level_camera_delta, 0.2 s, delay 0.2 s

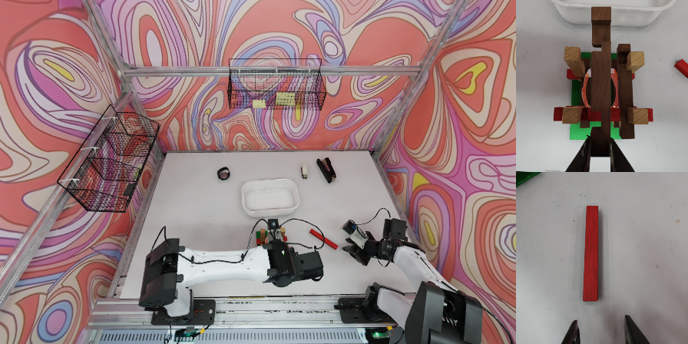R 334 833 334, -50 75 43, 63 -3 78, 34. L 55 722 265, 0 81 58, 99 -6 9, 15. Camera 885, 0 77 64, 100 0 0

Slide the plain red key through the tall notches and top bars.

R493512489495498500500 L494508498499501507485
